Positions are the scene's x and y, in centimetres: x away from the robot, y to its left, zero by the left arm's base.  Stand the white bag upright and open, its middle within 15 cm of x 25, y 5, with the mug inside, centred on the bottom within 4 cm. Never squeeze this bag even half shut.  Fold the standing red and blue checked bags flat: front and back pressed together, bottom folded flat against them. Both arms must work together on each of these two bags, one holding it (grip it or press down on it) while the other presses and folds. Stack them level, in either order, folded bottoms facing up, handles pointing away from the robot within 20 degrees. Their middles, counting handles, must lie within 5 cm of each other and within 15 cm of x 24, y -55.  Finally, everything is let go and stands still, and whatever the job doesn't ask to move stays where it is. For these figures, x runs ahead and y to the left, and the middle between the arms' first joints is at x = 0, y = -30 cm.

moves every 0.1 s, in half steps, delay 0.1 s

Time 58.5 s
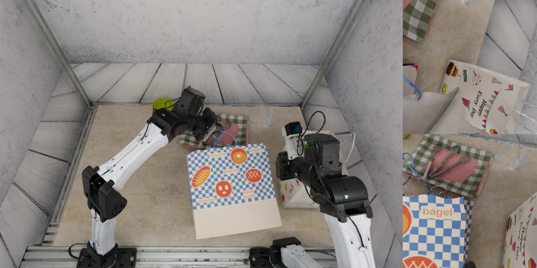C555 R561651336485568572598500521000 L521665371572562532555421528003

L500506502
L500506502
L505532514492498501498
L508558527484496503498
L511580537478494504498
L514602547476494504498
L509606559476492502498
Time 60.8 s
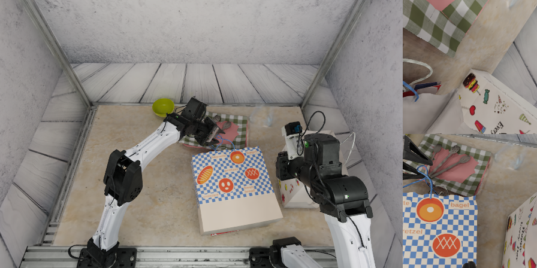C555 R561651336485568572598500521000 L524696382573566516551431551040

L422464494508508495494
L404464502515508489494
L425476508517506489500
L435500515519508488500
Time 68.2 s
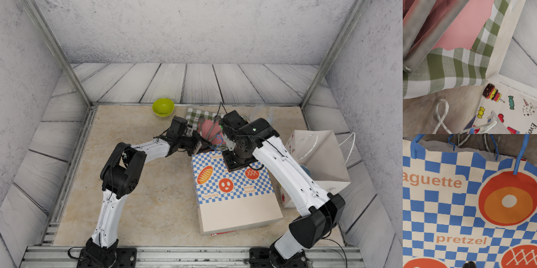C555 R531680342495599515594500534000 L514722388586547517541414529004

R505506492492502497500 L499498510
R505506492492502497500 L499498510
R505506492494502498500 L499498510
R505504492494502498500 L499498510
R504504494494502498500 L499498510
R504504494 L499498508
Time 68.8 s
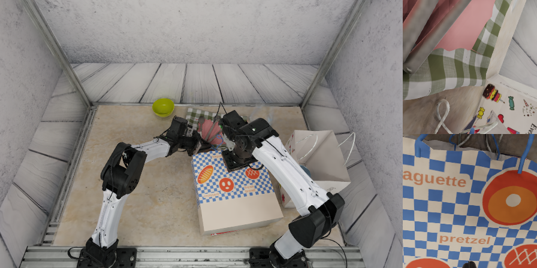C555 R531681342495599514594500534000 L514722388586547518541414529004

R504504494 L499498508
R504504494 L498498506
R504504494 L500498504
R504504494 L498498504
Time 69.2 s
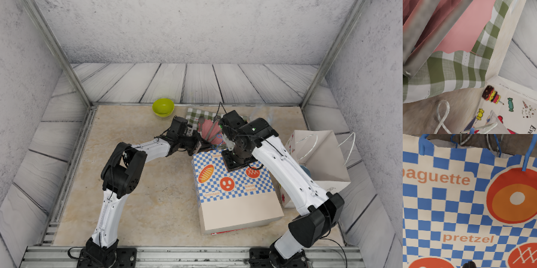C555 R531681342495599514594500534000 L514722389586547518541414530004

R504504494 L498498504
R504502494 L498498504
R504502494 L498498504
R504502494 L498498504
R504502494 L498498504
R504502494
R504502494
R504502494
R504502496
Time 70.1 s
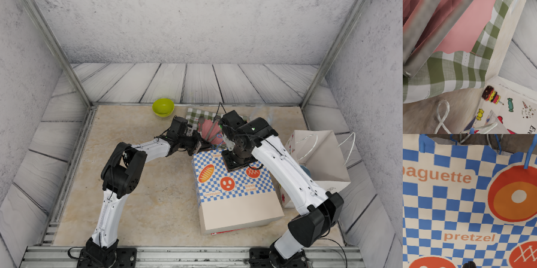C555 R531681342496599513594500534000 L514722389586547518541414530004

R504502496
R504502496
R502502496
R502502496
R504502496
R504502496
R504502496
R502502496
R502502496
R504530494502500502500 L505492484502500500498
R507558493506502504500 L509488469504498498498
R506580495508500505500 L514486457
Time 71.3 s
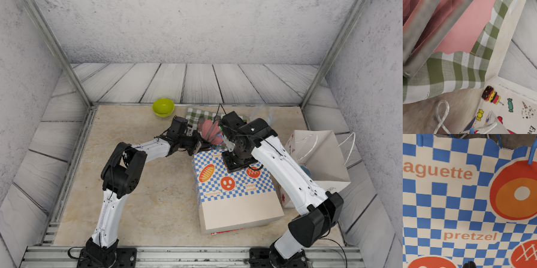C555 R532684341497599511594499533000 L514722389586547519541414530004

R498574506513500509500 L516484447502500500498
R493570515517500511500 L515478463
R493574515515500511500 L508476479
R491576515513500509500 L501476490
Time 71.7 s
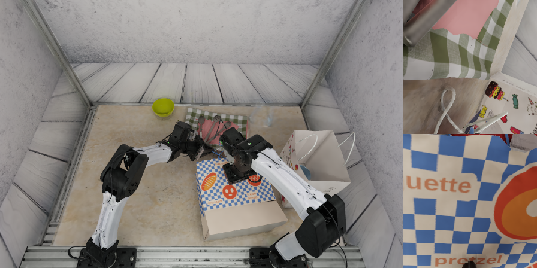C555 R534701337497599510594499533000 L517723383586548519542414530004

R490576519511500507500 L497478492
R492576521510500505500 L499476490
R492580521506500504500 L499476490
R494562520 L499476490
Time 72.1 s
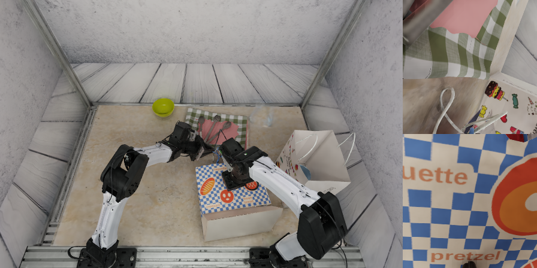C555 R534713338496599512594500533000 L517723383586548519542414530004

R497562518 L499476490
R499560518504500502500 L499476490
R499560514 L499478492
R501560512 L502482494
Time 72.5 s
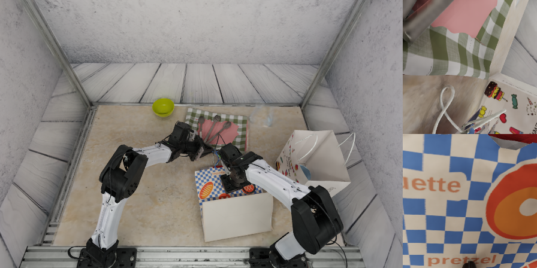C555 R533721338495599511594501533000 L516722383585548520541414530004

R501552510 L502488494
R503546508 L504492494
R506550502500498498500 L502494494
R508560501 L502492494
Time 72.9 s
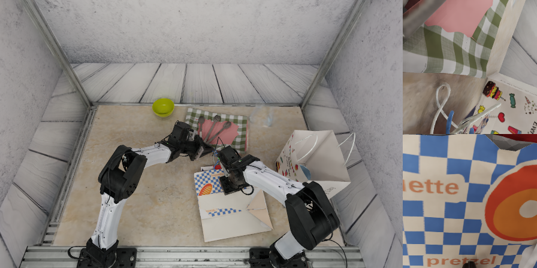C555 R533725339494599511594502533000 L516721383585548521541414530004

R508558501 L504490494
R510554501 L506488495
R512552501497500494500 L506486495
R512550501497500494500 L506486495
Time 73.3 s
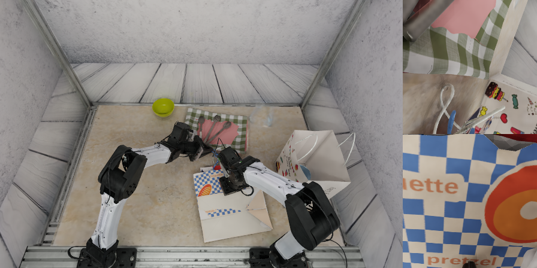C555 R532726339493599512594503533000 L516722383585549521542414529004

R512520503498500494500 L506486495
R512490503 L508486495
R510462505500500494500 L506486495
R510456505 L506486495
R516436501502500494500 L506490497498502496523
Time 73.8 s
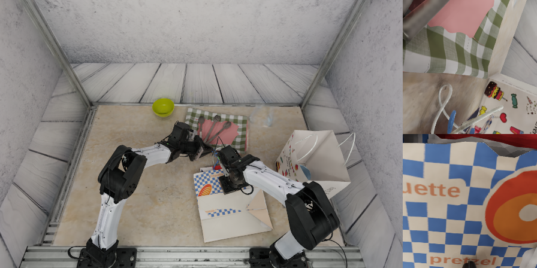C555 R531723341493599512594503533000 L516721383585548521542414528004

R527424490501502492500 L504492496498502498523
R531406485501502490500 L504494496498502498517
R529426486503502492500 L504494496
R537430485507506489517 L504496496
